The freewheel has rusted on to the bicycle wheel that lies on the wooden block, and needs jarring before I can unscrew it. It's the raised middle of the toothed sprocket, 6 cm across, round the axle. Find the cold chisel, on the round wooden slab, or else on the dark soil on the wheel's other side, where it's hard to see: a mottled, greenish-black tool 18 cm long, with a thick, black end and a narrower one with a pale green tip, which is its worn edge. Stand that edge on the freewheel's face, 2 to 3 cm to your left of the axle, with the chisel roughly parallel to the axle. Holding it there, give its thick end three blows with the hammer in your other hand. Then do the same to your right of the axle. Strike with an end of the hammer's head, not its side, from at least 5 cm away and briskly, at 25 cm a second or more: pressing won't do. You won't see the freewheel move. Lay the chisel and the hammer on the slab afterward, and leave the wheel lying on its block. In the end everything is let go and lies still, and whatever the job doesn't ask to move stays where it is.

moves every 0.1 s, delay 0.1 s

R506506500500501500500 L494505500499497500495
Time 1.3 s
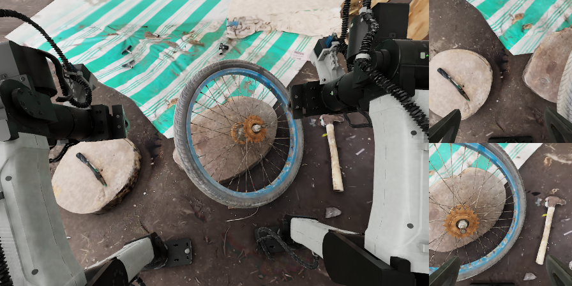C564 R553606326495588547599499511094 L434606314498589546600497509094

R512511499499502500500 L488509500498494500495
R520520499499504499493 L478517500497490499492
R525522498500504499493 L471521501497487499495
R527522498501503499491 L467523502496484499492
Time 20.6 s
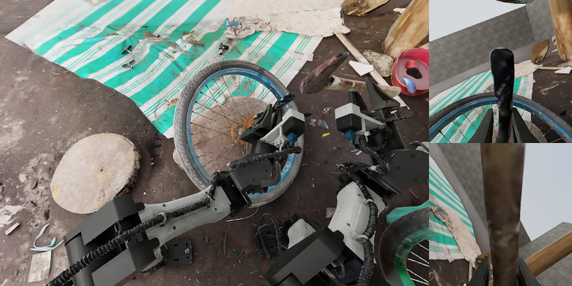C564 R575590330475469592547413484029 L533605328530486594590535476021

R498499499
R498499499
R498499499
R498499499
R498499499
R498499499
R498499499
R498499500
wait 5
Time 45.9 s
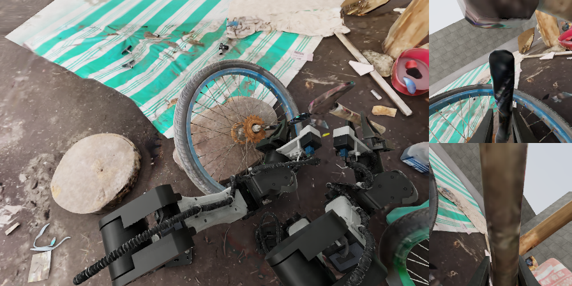C564 R585613325495478597558420485029 L545620326538495592584544468021

L497489500
L497489500502499498490
L497489500502499498490
L497489500502499498490
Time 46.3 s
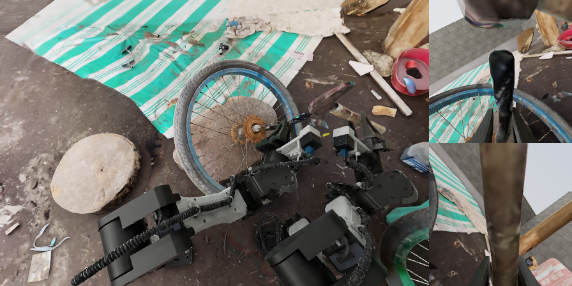C564 R585613325495478597558420485029 L545620325538496592584544467021

L497489500502499498490
L497490500502499497490
L497490500502499497490
L498491500502499497490
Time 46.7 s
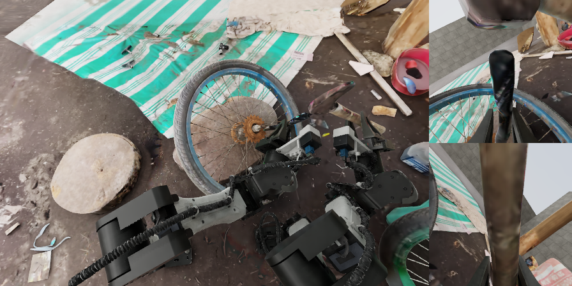C564 R585613325495478597558420485029 L544620325538496592584543467021

L498491500502499498490
L499492500
L499493500
L500494500
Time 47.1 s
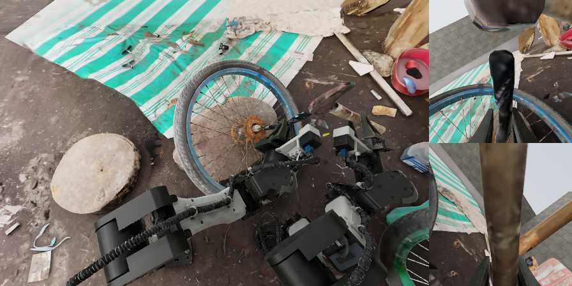C564 R585613325495478597558420485029 L544619325537496593584543468021

L500494500
L501495500
L501496500
L502497500
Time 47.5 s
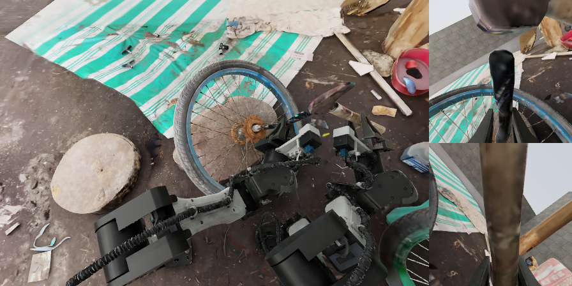C564 R585613325495478597558420485029 L543618326536495593585543470021

L502497500
L503498499
L503498499
L503498500
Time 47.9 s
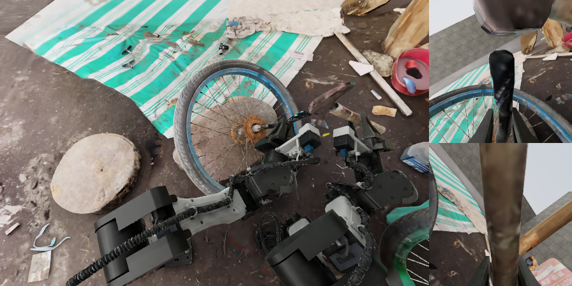C564 R585613325495478597558420485029 L543618326536494593585543470021

L503499500
L502499500
L502499500
L501502500
L501505499499501501490
L501506499
L500508499
L500510499
L500510499
L500510499
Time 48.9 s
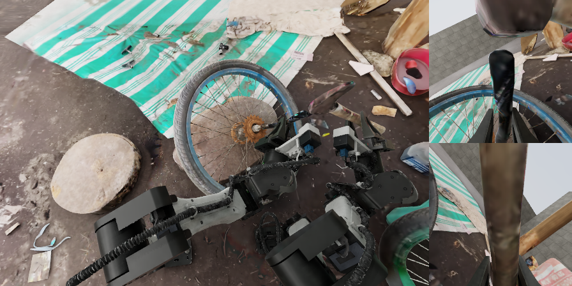C564 R585613325495478597558420485029 L543617326536494593585542470021

L500511499499501503490
L500511499498501503490
L500511499498501503490
L500511499498501503490
L500510499499501503490
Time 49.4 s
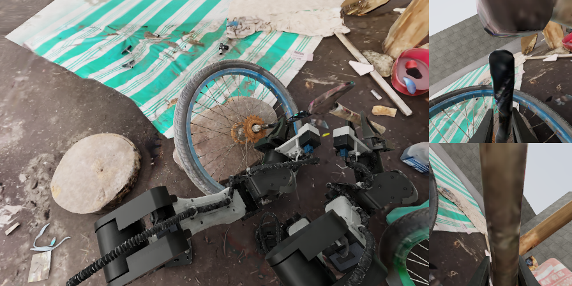C564 R585613325495478597558420485029 L543618325536494593585543470021

L501508499
L501508499
L501507500
L500507500
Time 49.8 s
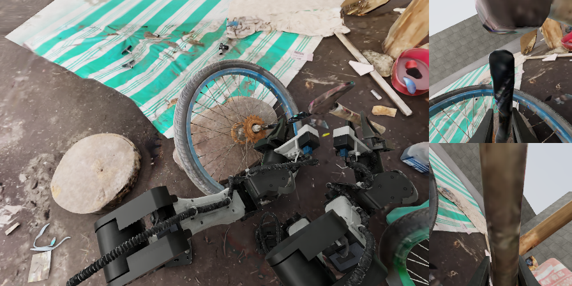C564 R585613325495478597558420485029 L543618325536494593585543470021

L500507500
R500500500499495523490 L500507500
R500500500499490546490 L500507501
R500500500498486566490 L500506501
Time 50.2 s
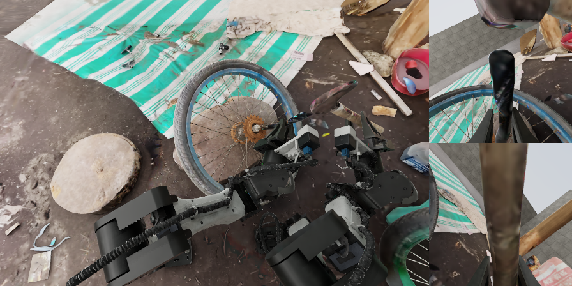C564 R585613325495478597569429487029 L543618325537493593585543469021

R500500500498483576490 L500506501
R500500499499493535490 L500506501
R500499499500503491490 L500506501
R499498499501510453490 L500506501
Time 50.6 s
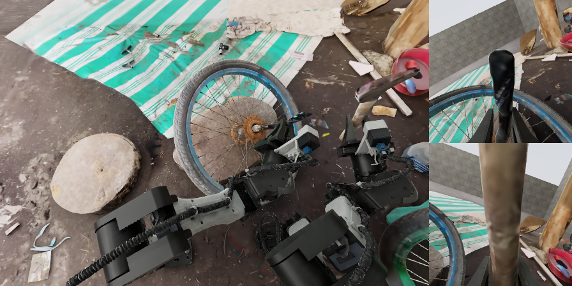C564 R585615325497479598594466496029 L543618325537493593585543469021

R498496499502514432490 L500506501
R498495499503516421490 L500506501
R497495499503517416490 L500506501
R497495499502508460490 L500506501
